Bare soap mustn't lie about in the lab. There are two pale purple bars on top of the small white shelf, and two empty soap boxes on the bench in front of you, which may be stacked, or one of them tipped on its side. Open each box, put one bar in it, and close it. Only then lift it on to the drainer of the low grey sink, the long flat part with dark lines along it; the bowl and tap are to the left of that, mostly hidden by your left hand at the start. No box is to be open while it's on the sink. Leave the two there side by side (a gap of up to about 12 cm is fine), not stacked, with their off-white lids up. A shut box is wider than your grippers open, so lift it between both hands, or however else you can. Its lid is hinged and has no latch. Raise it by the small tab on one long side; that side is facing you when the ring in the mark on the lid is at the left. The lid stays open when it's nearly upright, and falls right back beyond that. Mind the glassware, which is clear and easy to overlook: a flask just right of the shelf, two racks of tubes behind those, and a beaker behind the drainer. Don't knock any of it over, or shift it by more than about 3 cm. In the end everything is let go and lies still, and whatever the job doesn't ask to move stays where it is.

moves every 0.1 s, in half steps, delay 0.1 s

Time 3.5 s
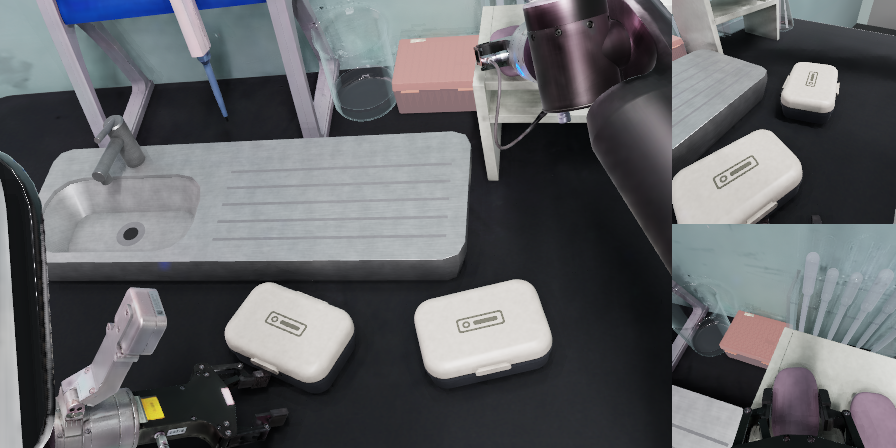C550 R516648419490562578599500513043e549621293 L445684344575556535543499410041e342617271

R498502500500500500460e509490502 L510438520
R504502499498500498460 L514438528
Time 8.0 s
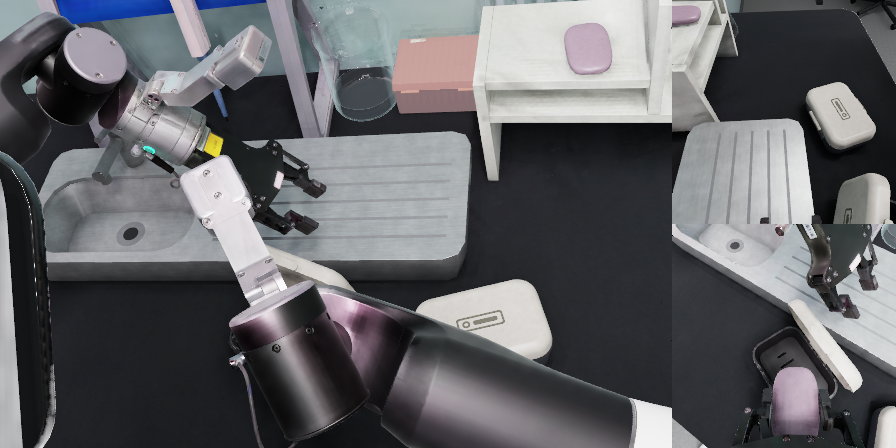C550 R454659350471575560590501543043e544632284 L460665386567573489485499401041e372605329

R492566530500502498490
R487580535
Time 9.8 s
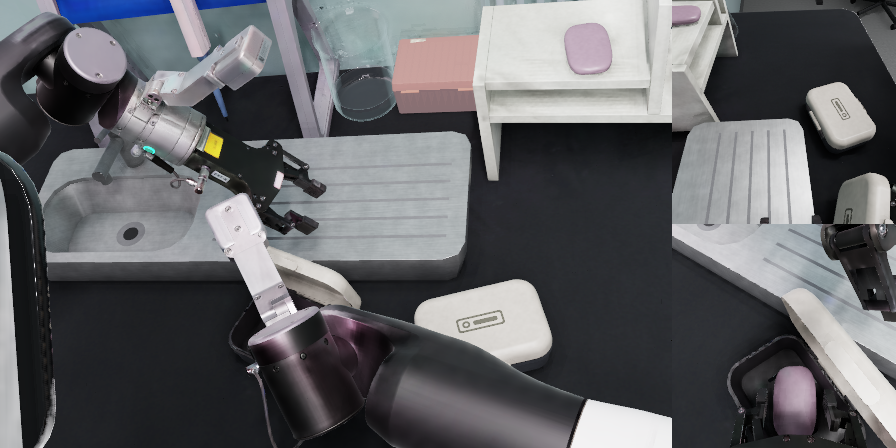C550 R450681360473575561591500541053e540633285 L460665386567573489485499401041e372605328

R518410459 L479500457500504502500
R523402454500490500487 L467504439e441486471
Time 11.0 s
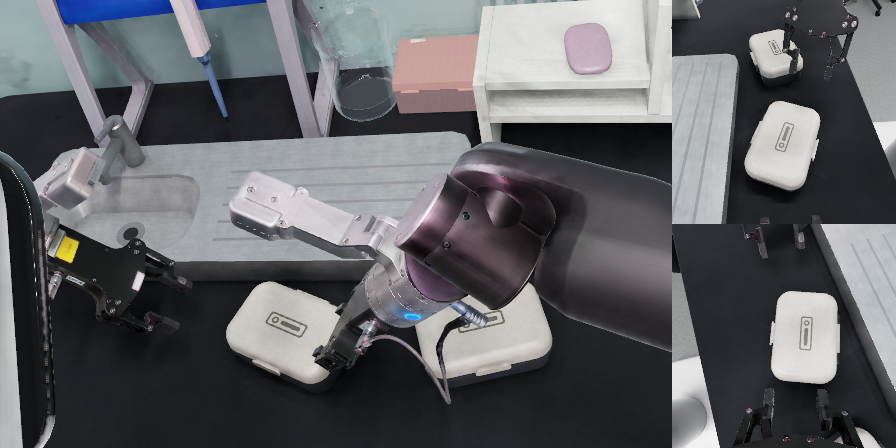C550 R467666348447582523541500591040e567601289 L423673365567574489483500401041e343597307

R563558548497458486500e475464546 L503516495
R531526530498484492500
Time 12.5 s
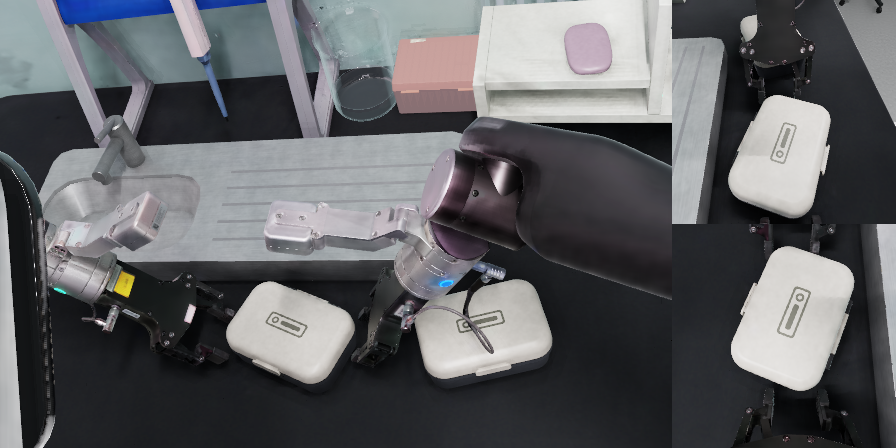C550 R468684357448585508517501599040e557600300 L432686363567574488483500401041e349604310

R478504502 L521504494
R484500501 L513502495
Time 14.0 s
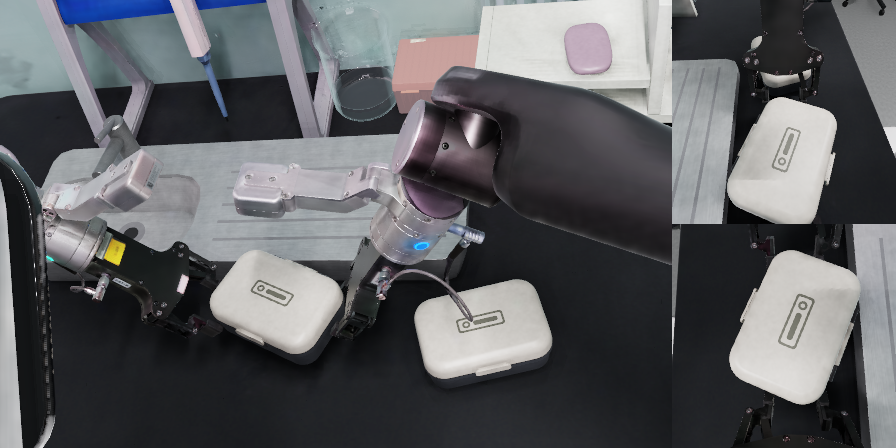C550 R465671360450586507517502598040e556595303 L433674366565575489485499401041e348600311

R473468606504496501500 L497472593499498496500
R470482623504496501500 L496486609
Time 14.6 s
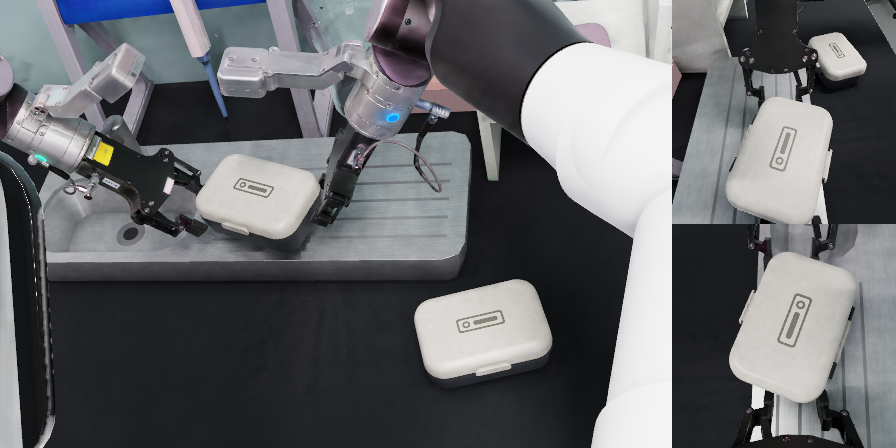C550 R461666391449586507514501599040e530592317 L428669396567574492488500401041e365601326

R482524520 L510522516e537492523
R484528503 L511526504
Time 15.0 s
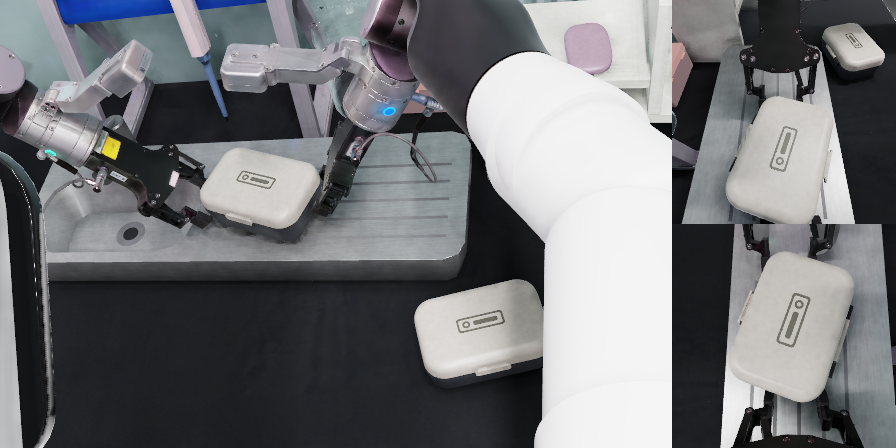C550 R460671396449586507514500599040e520594318 L427674400566574492489500401041e372600330

R487498499 L514496497
R487496499 L513496495
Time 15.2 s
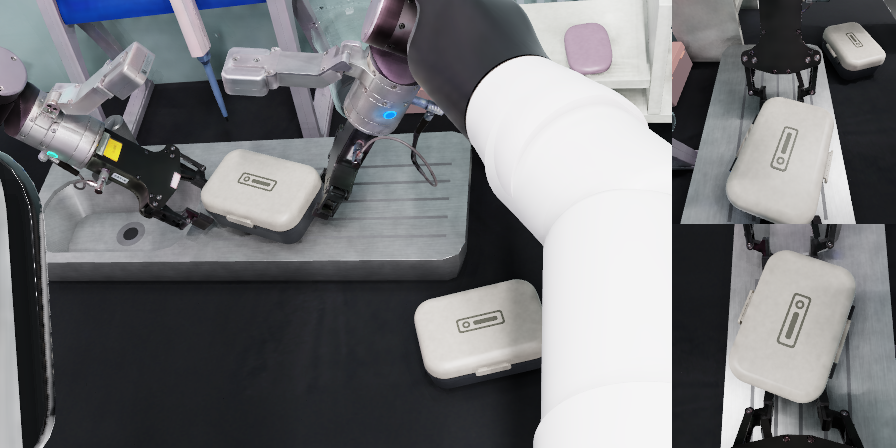C550 R460671395449586507514500599040e520594318 L427674400566574492489500401041e372600330

R487496499 L513496495
R487496499 L513496495
R487496499 L513496495
R487496499 L513496495
R500496498 L502496498
R509496496 L489496498
R526478497 L474474501
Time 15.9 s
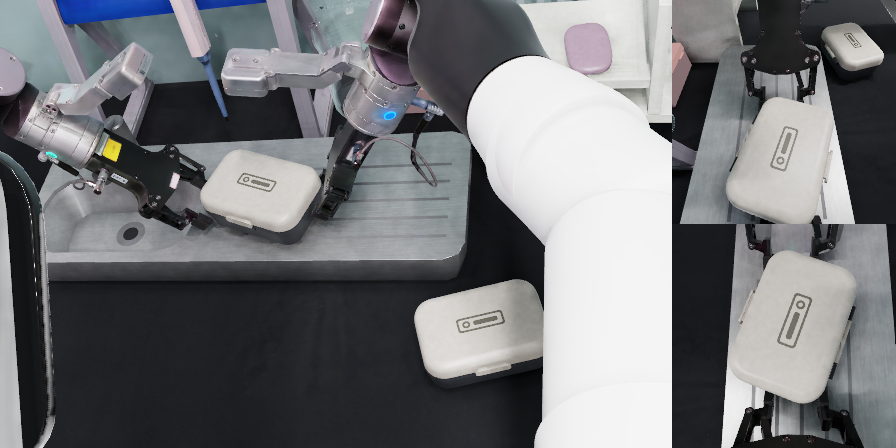C550 R460671395449586507513500599040e520594318 L427674400567574491488500401041e372600330

R538458496 L458454507
R538422496 L465420509
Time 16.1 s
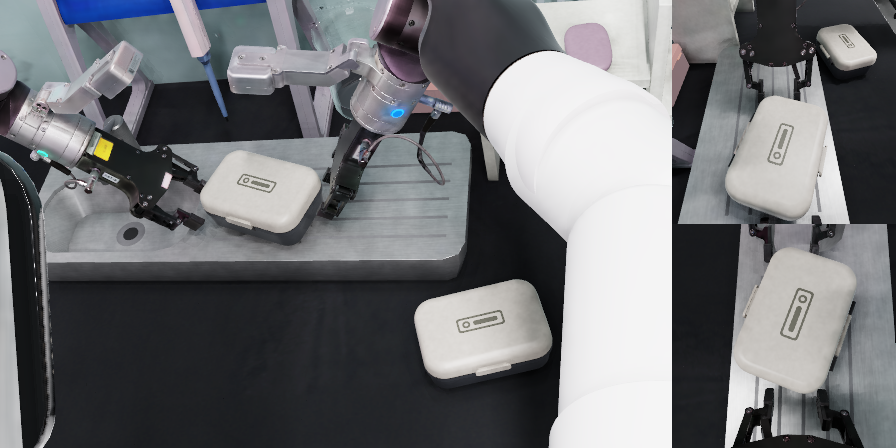C550 R462669394449585507513500599040e524593318 L424671399567574491487499401041e371599330

R533398493 L478400504
R541432461506512507500 L533422491503504505500
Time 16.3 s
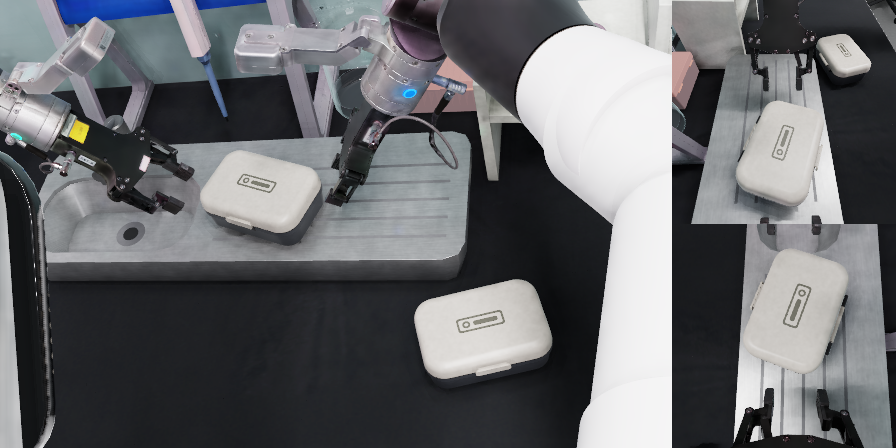C550 R466661393449586506513501599040e531589317 L421663400568573491488499401041e367594330

R533476461506512509500 L535466491503504505500
R549506429502516512500 L569482478501510506500
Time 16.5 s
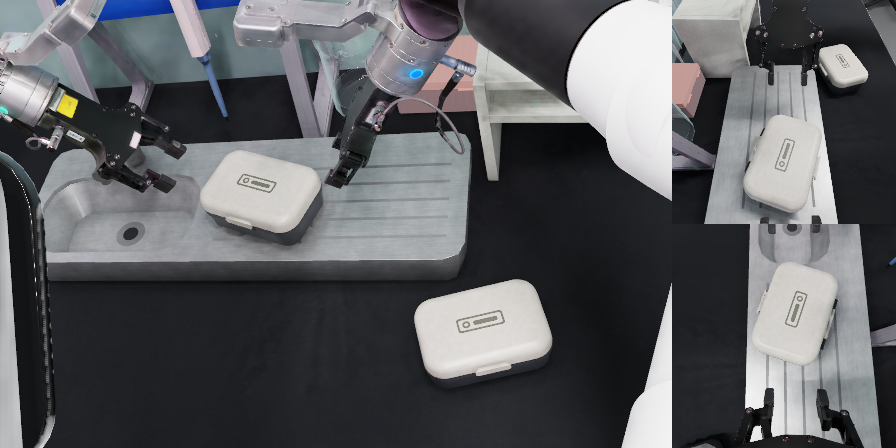C550 R469655390447584511518499598040e541586314 L424656400566574491487500401041e365589330

R554518403507528515500 L595490474502506510500e515472513
R572536375508532519500 L635488464504512509500e531472522
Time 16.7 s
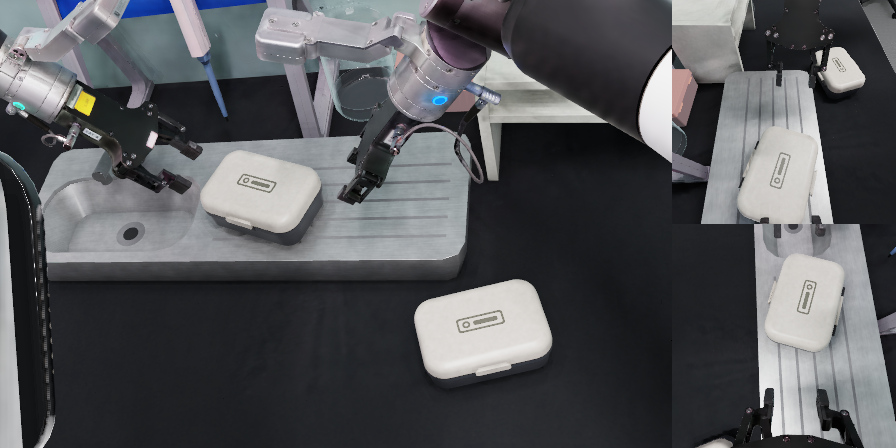C550 R473655384444581517525497597040e552589306 L431656398564576491486500401041e365588331

R574544366506532519500 L634496458502514512500
R573544369506534519500 L635496460502512510500
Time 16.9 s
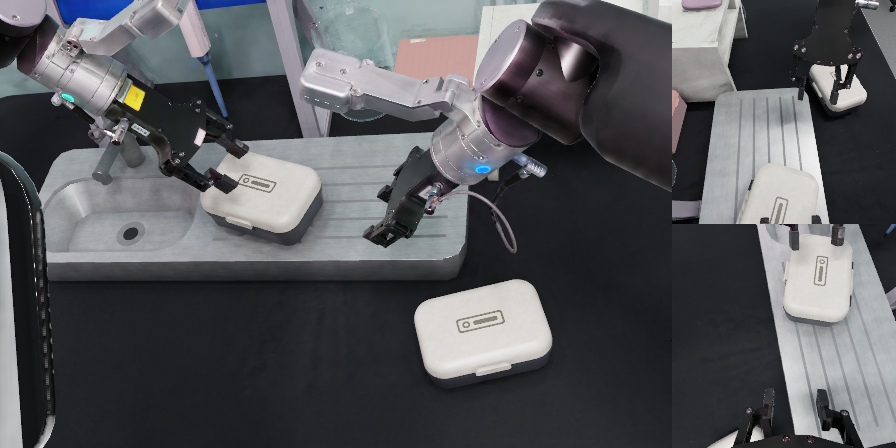C550 R479659372442577527536495593040e566593293 L444655394561579489483500402041e369585333

R571544367506534519500 L635496460502510510500
R572548367504534520500 L635496462502510510500
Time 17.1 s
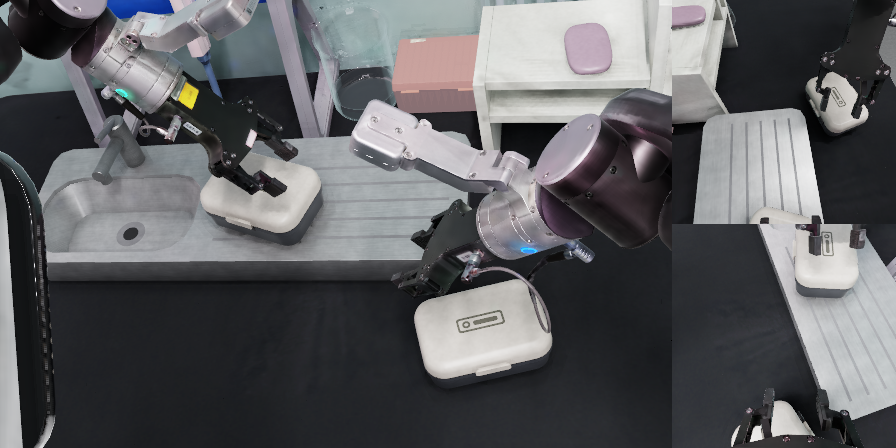C550 R486662360440571537548495588040e576595277 L458655391558581488479500402041e375585336

R572546367504534520500e539472345 L635496462502512510500
R572550365504534518500 L634496464504510509500
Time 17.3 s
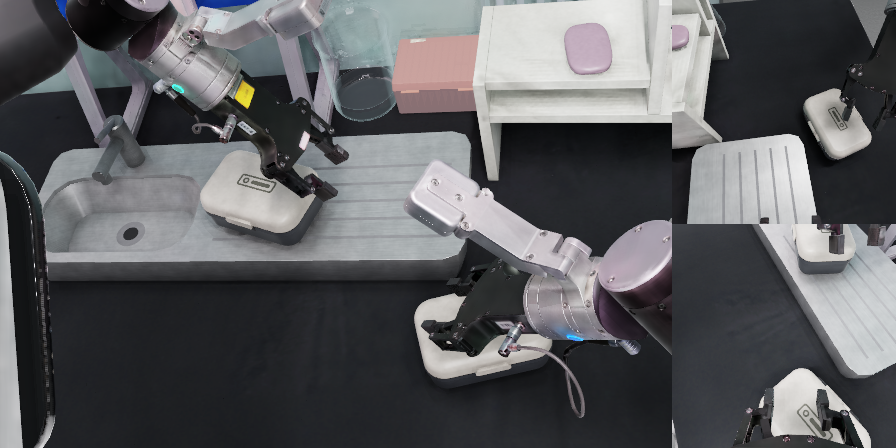C550 R493666348440565547558496581040e581594261 L471655387554583486476499403041e384584338

R559544388500528512500 L605498472504508507500
R545538411498520509500 L577498478501506506500
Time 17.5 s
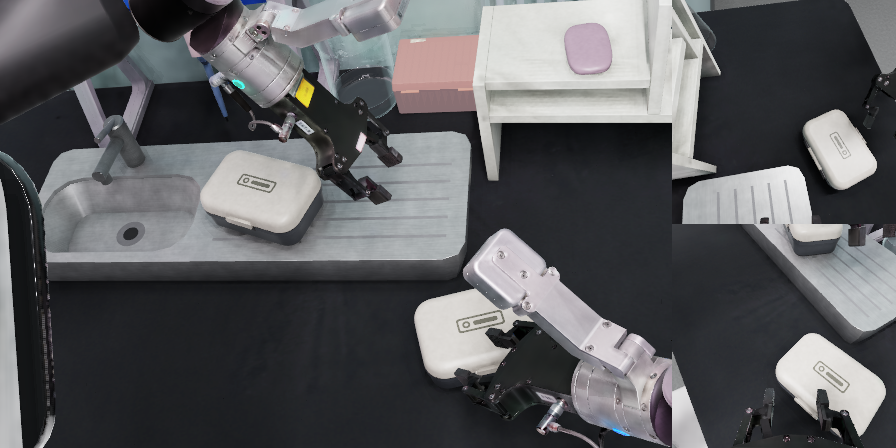C550 R499670337442560555567498574040e583590249 L484654383551585485473500404041e393584340

R521516455501510506500 L535500493
R508510478 L512498498
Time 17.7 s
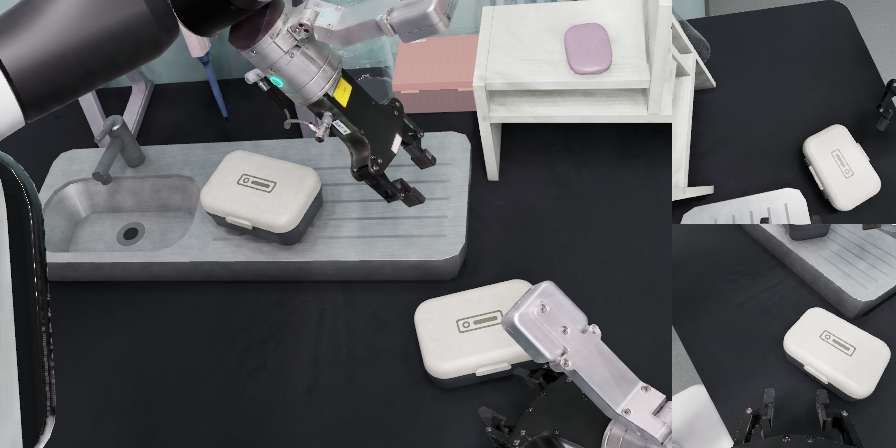C550 R503672330443558559572500570040e584587244 L490654381550586485471499404041e399584341

L496500503
hold
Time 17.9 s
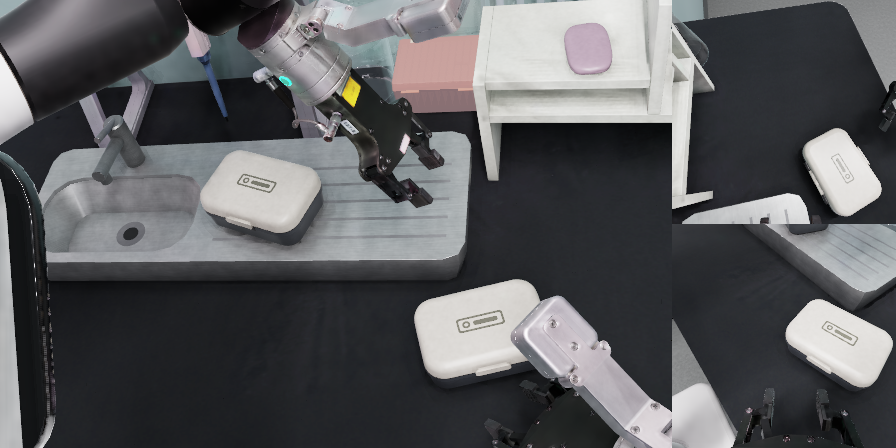C550 R503673329444558559572500569040e584586243 L491654381549586485471499404041e400584341

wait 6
R492518510
R484536520
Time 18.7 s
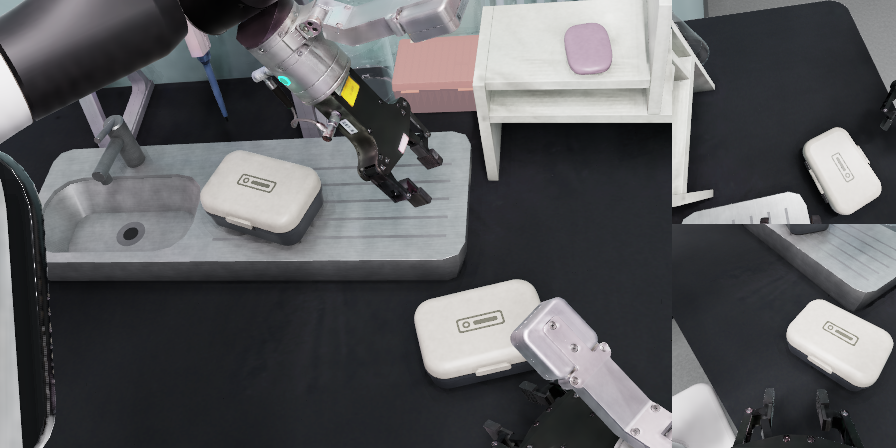C550 R503673329444558559572500569040e584587244 L491654381549586485471499404041e400583341

R471552526498502500500
R465558528
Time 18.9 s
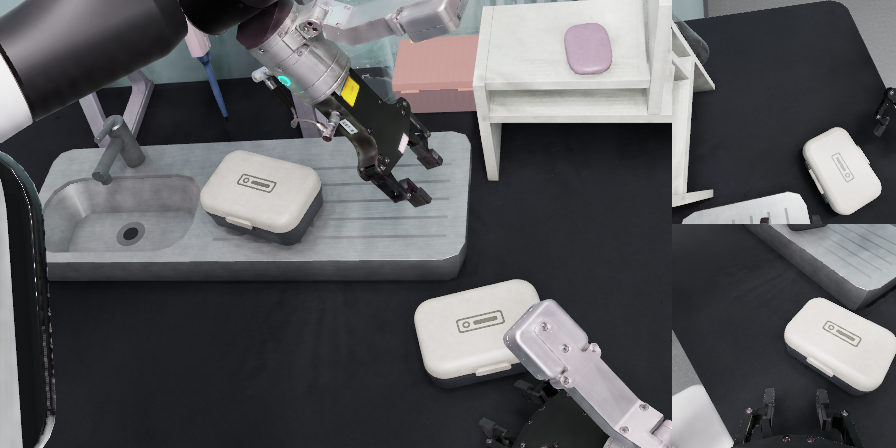C550 R502677331444558560573500569040e583591247 L491654381549586485471499404041e400583341

R470544525
R481528524
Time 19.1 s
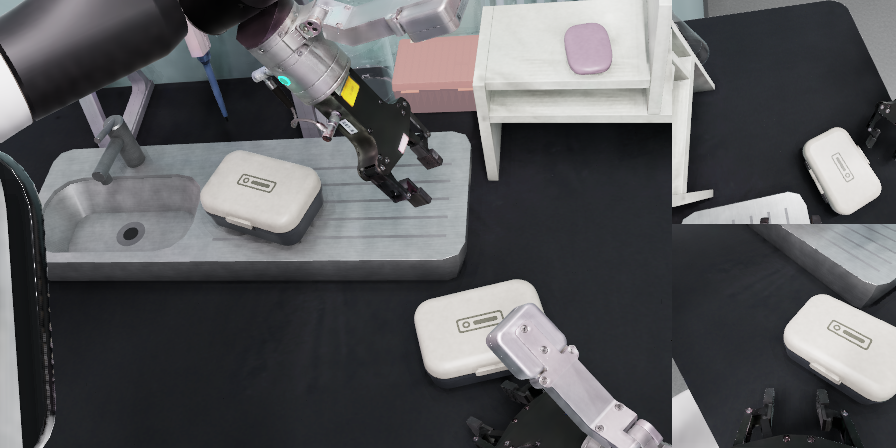C550 R499682334444558560573500568040e582596251 L491654381549586485471499404041e400583341

R491514524
R495504526
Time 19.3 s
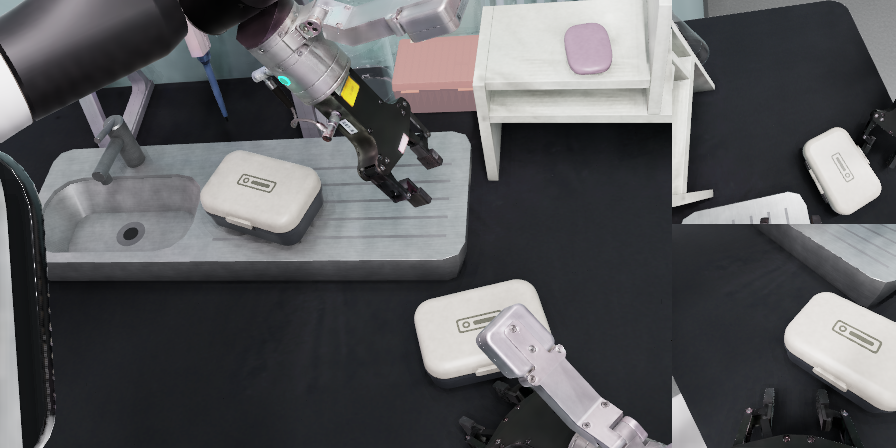C550 R497685336444558559573501568040e581599253 L491654381549586485471499404041e400583341

R498484519
R498466511
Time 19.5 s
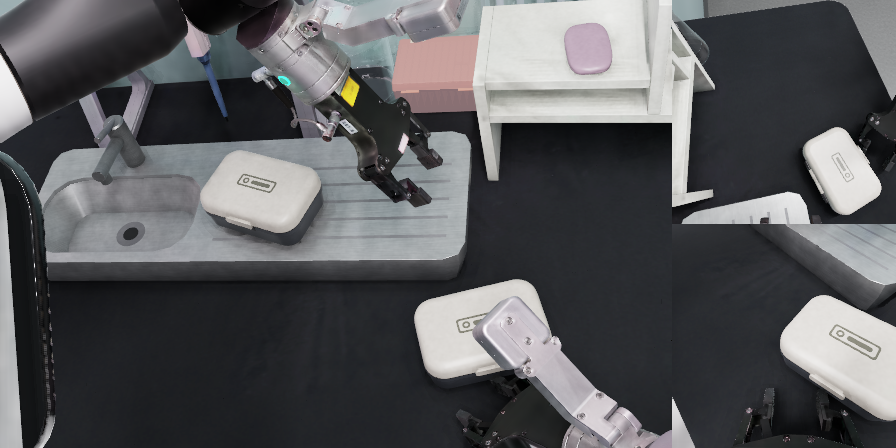C550 R497685338444558559573501568040e581599254 L491654381549586485471499404041e400583341

R498446511
R499436516
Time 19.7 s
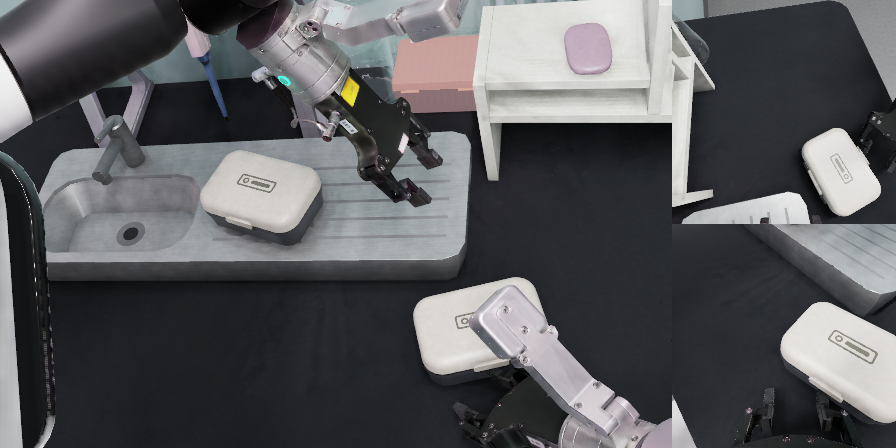C550 R496682338444559559573501568040e581598254 L491654381549586485471499404041e400583341

R499434527
R499436533
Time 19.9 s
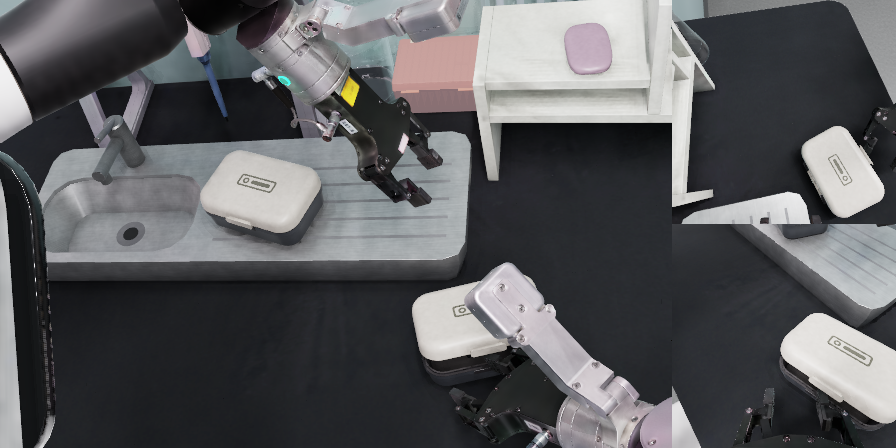C550 R496676340444559559573501568040e582595253 L491654381549586485471499404041e400583341

R497442544
R494444548
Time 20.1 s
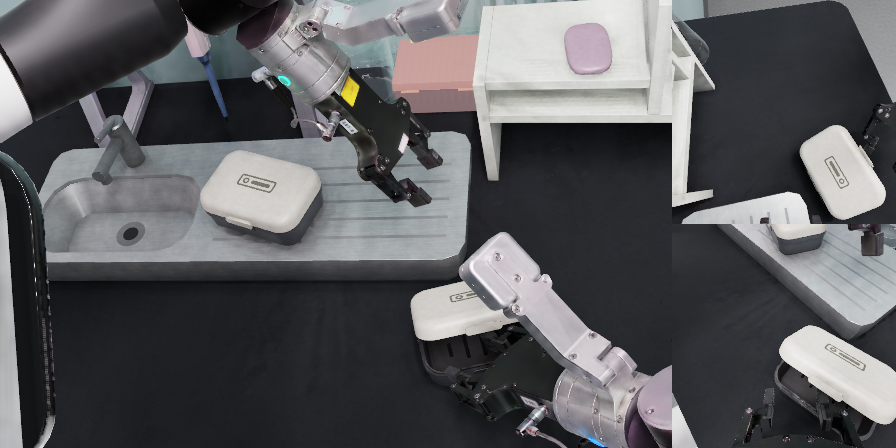C550 R496670343444559559573501568040e582594253 L491654381549586485471499404041e400583341

R491452553
R489460555
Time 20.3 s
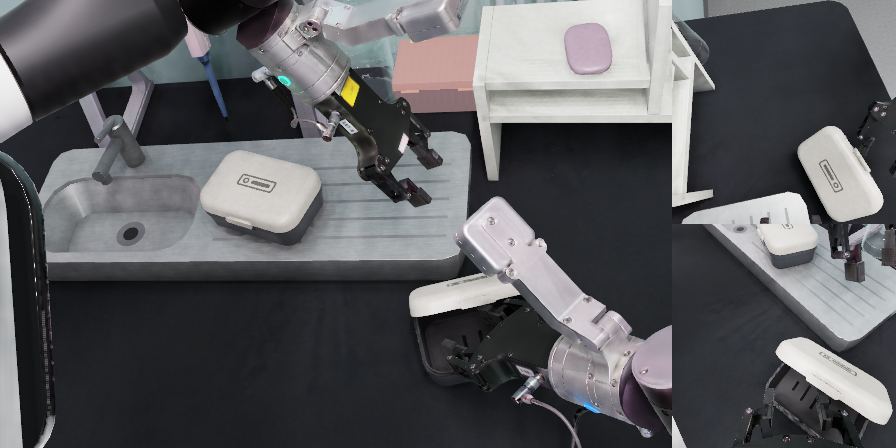C550 R496666347445559559573501568040e582594255 L491654381549586485471499404041e400583341

R492472551
R493478544
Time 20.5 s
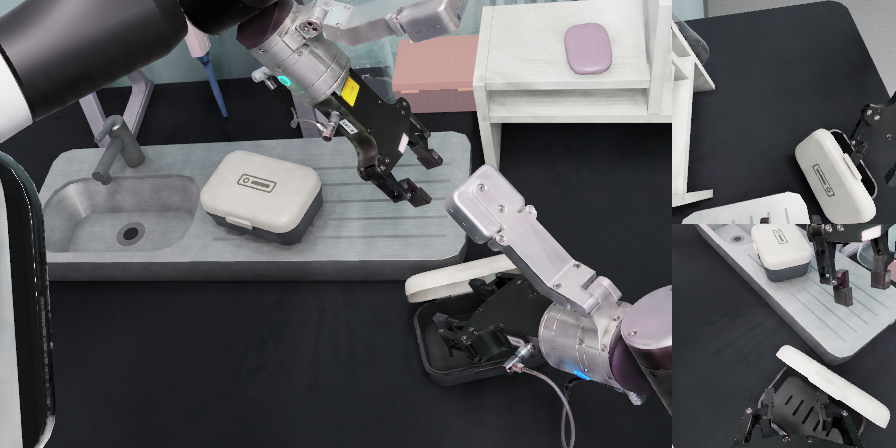C550 R495662352444559559573501568040e582595257 L491654381549586485471499404041e400583341

R495488526
R499492513
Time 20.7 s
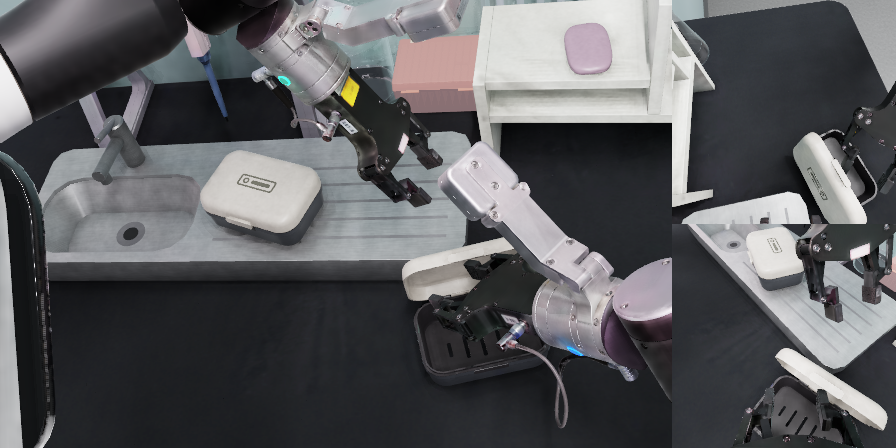C550 R494661355444558559573501568040e581595259 L491654381549586485471499404041e400583341

R499498504
hold
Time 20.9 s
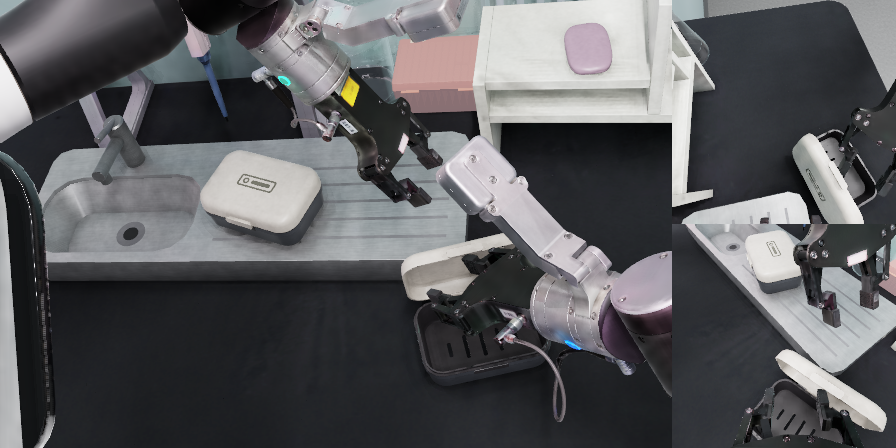C550 R494660356444558559573500568040e581596260 L491654381549586485471499404041e400583341

hold
hold
hold
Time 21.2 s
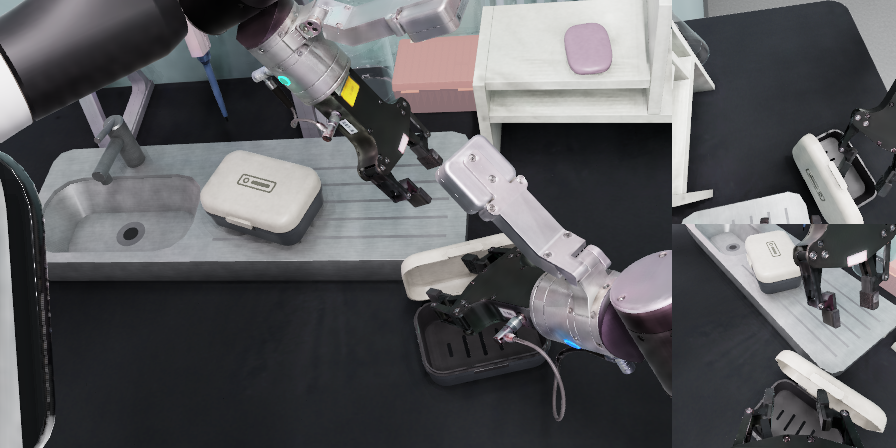C550 R494660356444558559573500568040e581596260 L491654381549586485471499404041e400583341

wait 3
R503490483
R505480466
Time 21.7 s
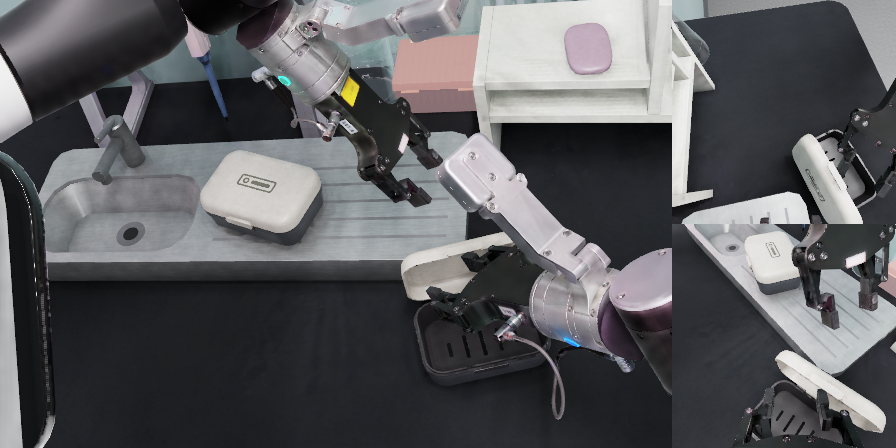C550 R494660356444558559573501568040e581595260 L491654381549586485471499404041e400583341

R523460493500512498518
R539446529498524498518
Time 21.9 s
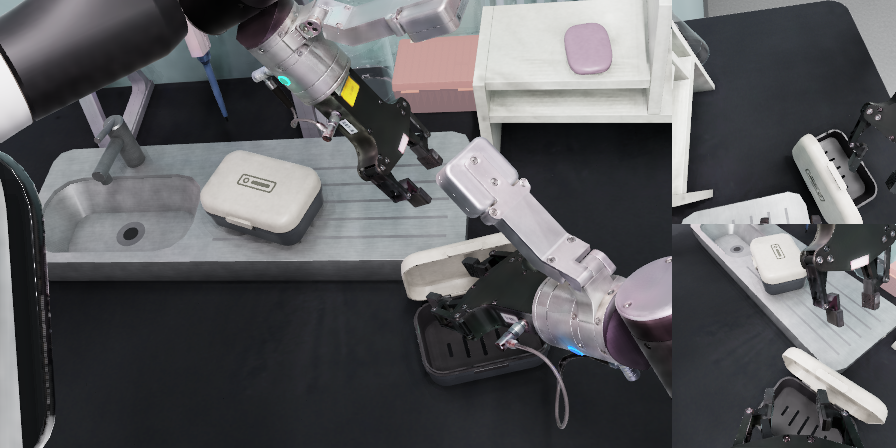C550 R495657353445559560574501567043e582593257 L491654381549586485471499404041e400583341

R553442571500538500512
R566450593500546498500
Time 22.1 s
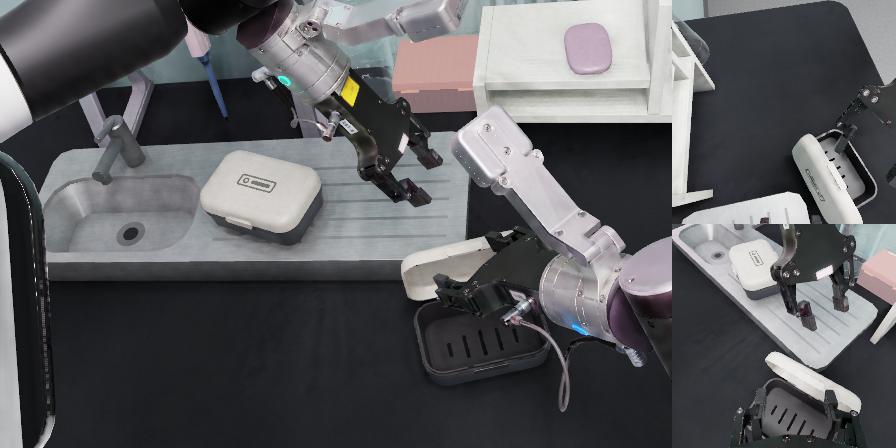C550 R500652358453560565581501558056e582592257 L491654381549586485471499404041e400583341

R568456600500548498500
R566454603502548500500
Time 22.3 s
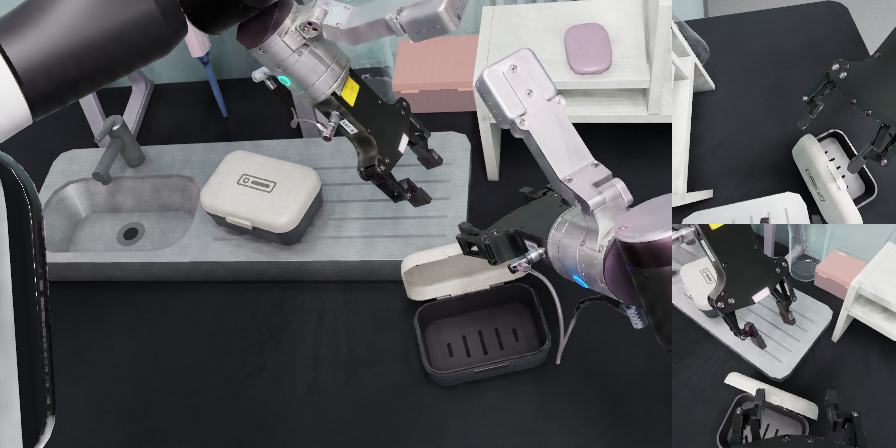C550 R508648368465561572590501543057e582593260 L491654381549586485471499404041e400583341

R564456601500548500500
R564456601498548500500
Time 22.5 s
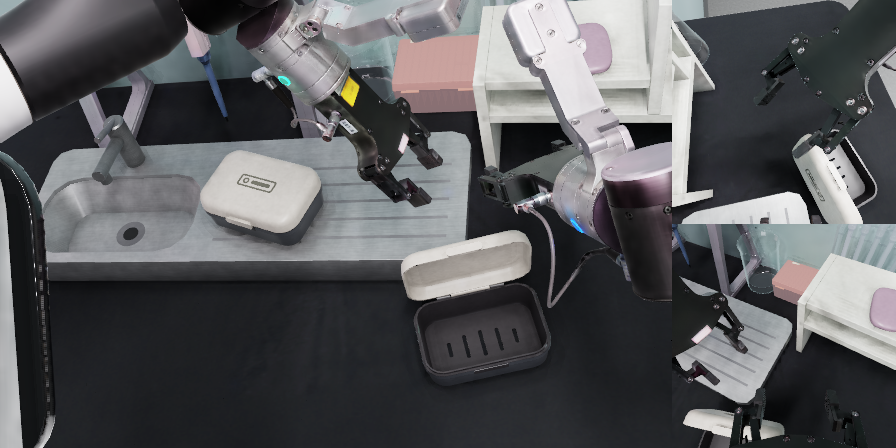C550 R515644378479561576597501525057e580595266 L491654381549586485471499404041e400583341

R562454602500546500500
R560456602500546500500e452532583
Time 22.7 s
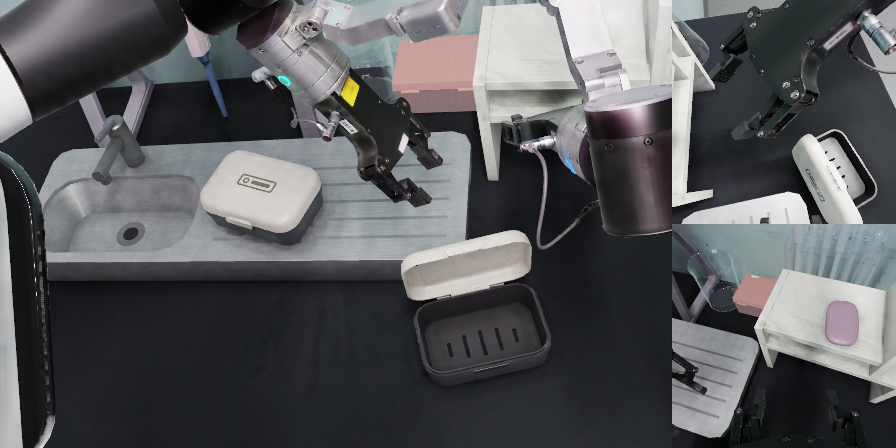C550 R523640388494562578600501508057e577598273 L491654381549586485471499404041e400583341

R545466579500536500500e455526569
R526476556500526502500
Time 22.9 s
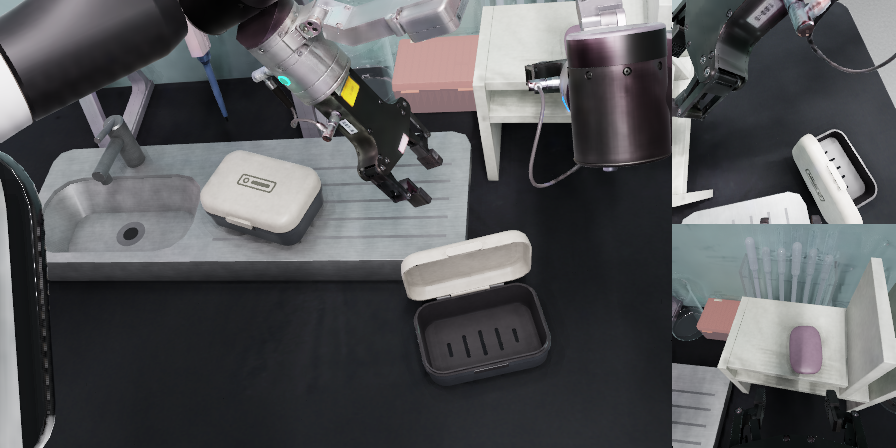C550 R530636397507562578600500492057e573600281 L491654381549586485471499404041e400583341

R512490528500512500500
R500494512
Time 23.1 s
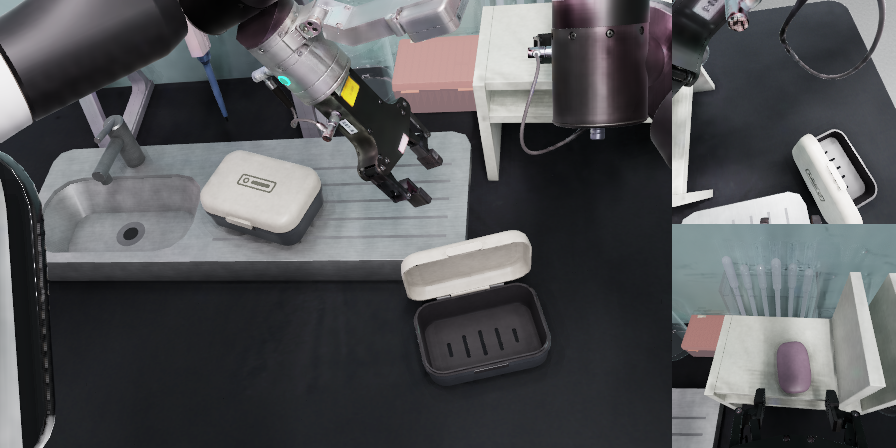C550 R532635402512562577599500484057e570601285 L491654381549586485471499404041e400583341

hold
hold
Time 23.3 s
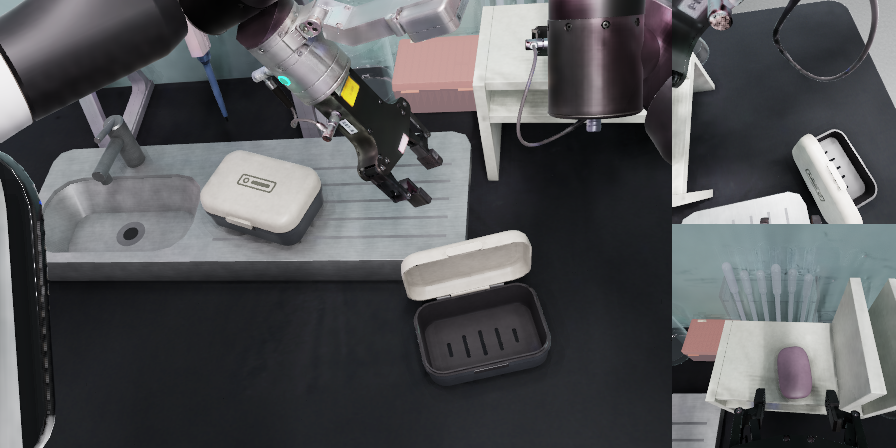C550 R532634403512562577599500484057e569601286 L491654381549586485471499404041e400583341

hold
R506516517500504500500
R507530533500508500500
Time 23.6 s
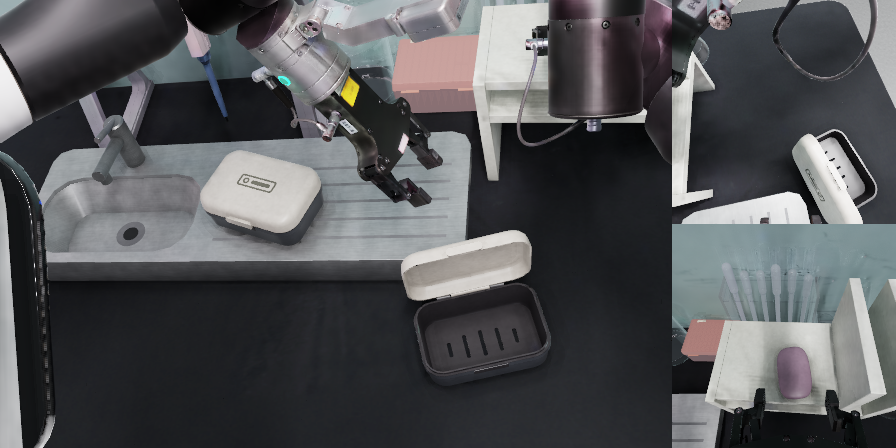C550 R532634403513562577599500483057e569601286 L491654381549586485471499404041e400583341

R505546546498510500500
R505552552498512500500
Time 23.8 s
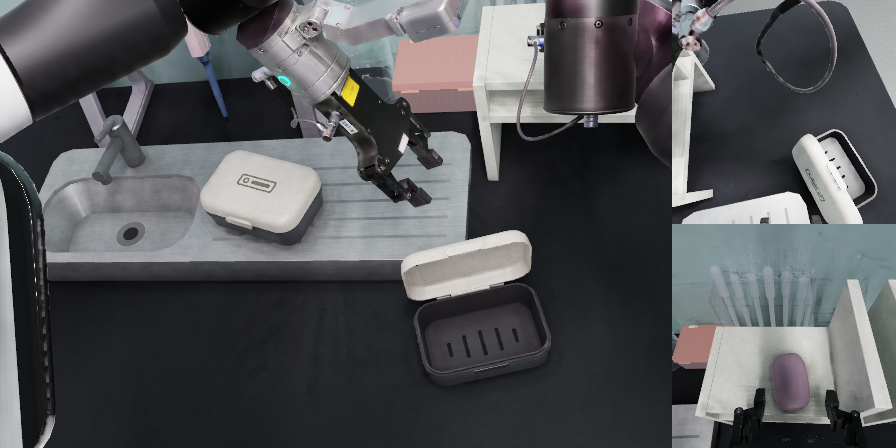C550 R534638407516562577598500480057e566603289 L491654381549586485471499404041e400583341

R506544538498508500500
R501532524
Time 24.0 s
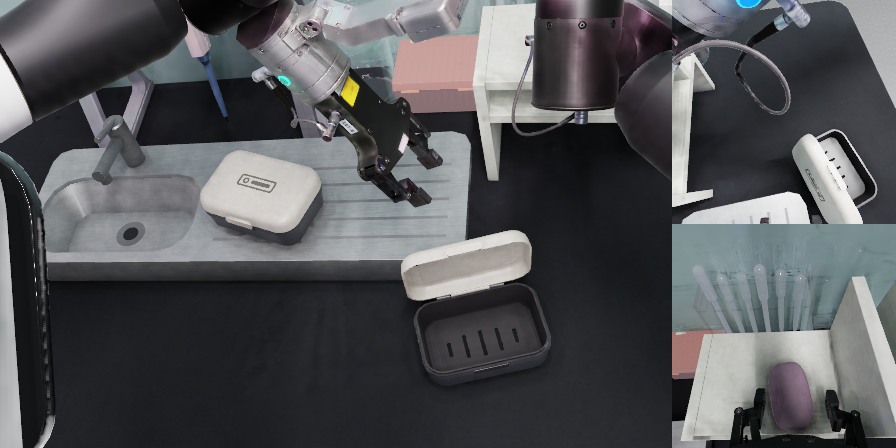C550 R534643412518562576597500476057e563604292 L491654381549586485471499404041e400583341

R503524514
R502524510
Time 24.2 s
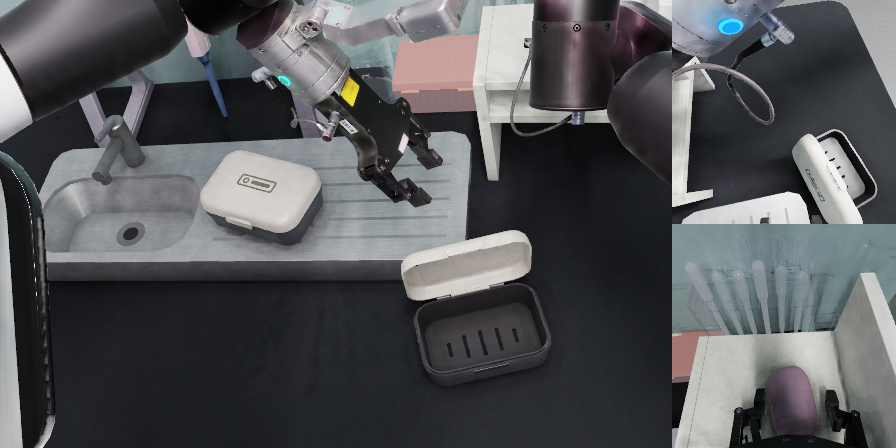C550 R535645414519563576597500476057e561605294 L491654381549586485471499404041e400583341

R499516504500502500460
R500508500500502500460
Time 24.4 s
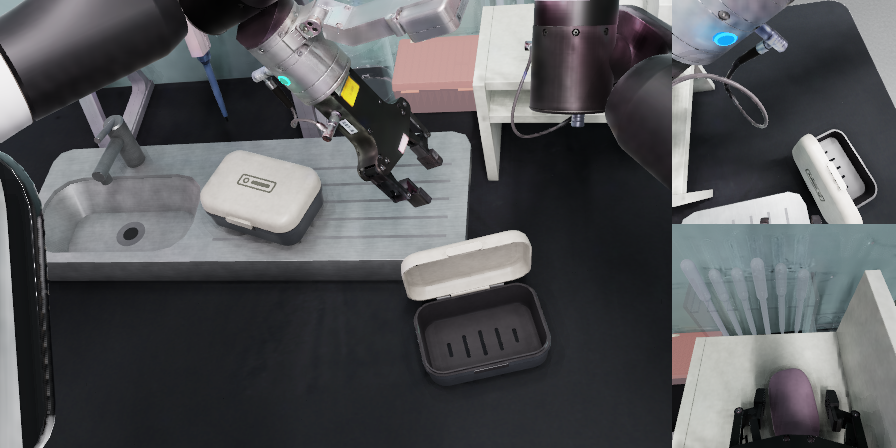C550 R535647415519562576597500475052e560605294 L491654381549586485471499404041e400583341

R498502498500500500460
R500502498500500500460
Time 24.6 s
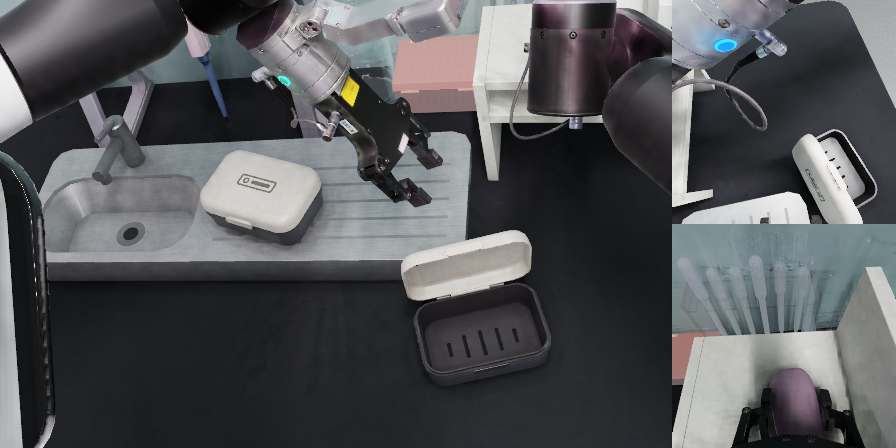C550 R535647415519562576597500475045e560605295 L491654381549586485471499404041e400583341

R500502498500500500460
R500502498500500500460
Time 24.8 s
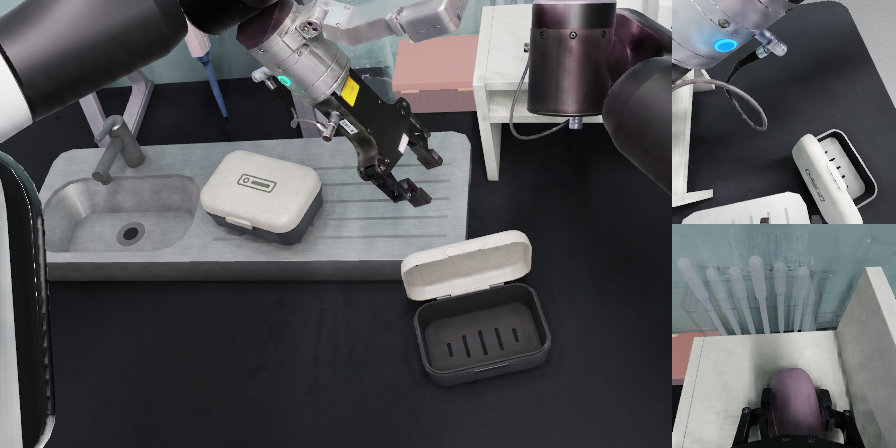C550 R535647415519562576597501475045e560605294 L491654381549586485471499404041e400583341

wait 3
R497484486 L483502506500492500500
R494464473 L467502509500486500500
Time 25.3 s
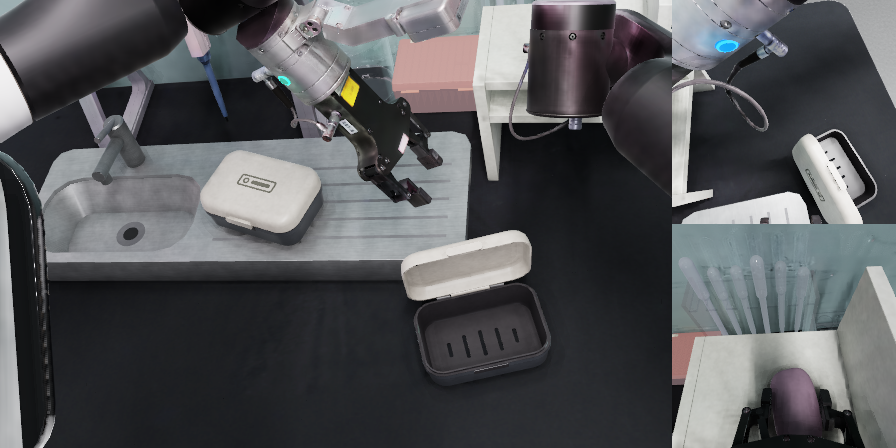C550 R535647415519563576597500475045e560605294 L490654381549586485472499404041e399583341

R483454436 L458504513500482500500
R474456405 L461504510500482500500
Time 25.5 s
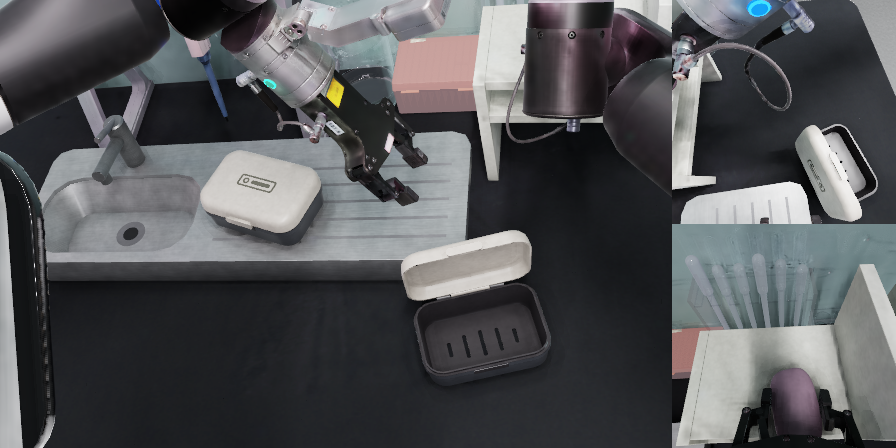C550 R534644410520563575597500475045e563605292 L486655383550586488478499402041e395584341

R466470395498482500490 L476504505500488500500
R464478397498466498490 L494502501
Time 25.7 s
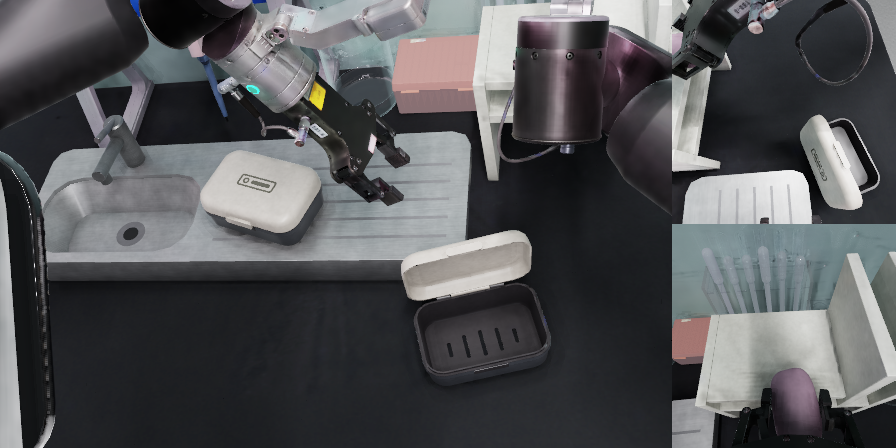C550 R530640400517563576597500477045e567604286 L483655384550586491484500401041e391584340

R478484413495456497490
R478490425493450495490
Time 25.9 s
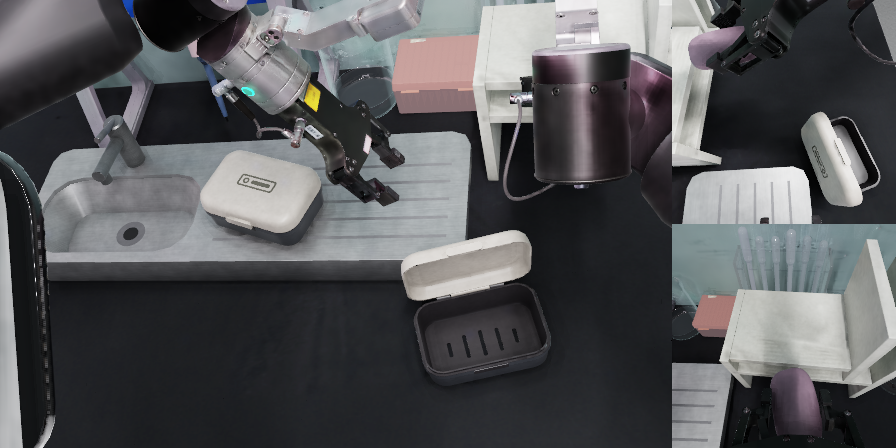C550 R525639390506564576600500492045e573602279 L482655384550586492485499401041e390584340

R486492433495448495490
R480498433495444495490
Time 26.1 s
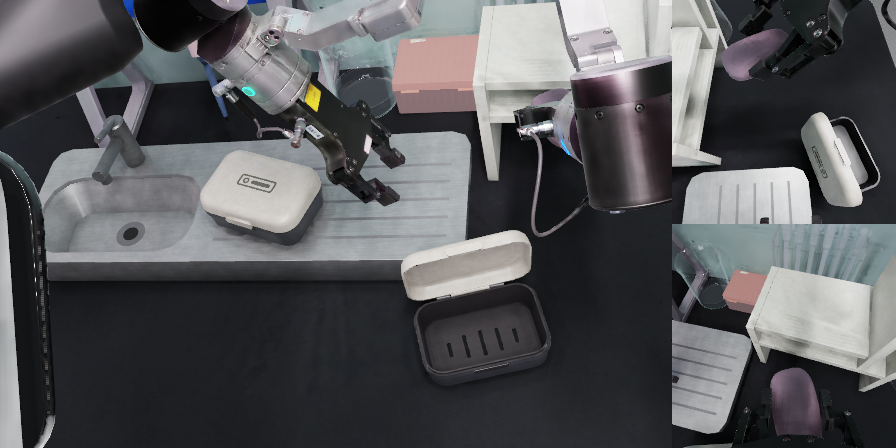C550 R522638383492566574599499512045e577598271 L482655384550586492485499401041e390584340

R484514432493442493490
R482524432493442495490
